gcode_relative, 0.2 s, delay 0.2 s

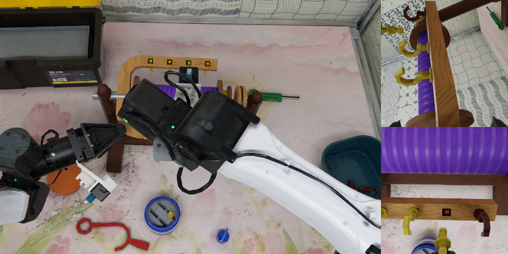R 261 -30 246, 45 0 -89, -2 -100 -1, 5. L 301 99 179, 39 -92 2, 33 12 -94, 65. Camera -3 -11 843, 43 -4 -90, -1 -100 4

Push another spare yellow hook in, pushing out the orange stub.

T1 G91 G1 X0.2 Y0.0 Z-0.6 A-0.3 B0.0 C0.0 S0.0
T2 G91 G1 X0.0 Y0.0 Z0.0 A0.0 B0.0 C0.0 S65.6
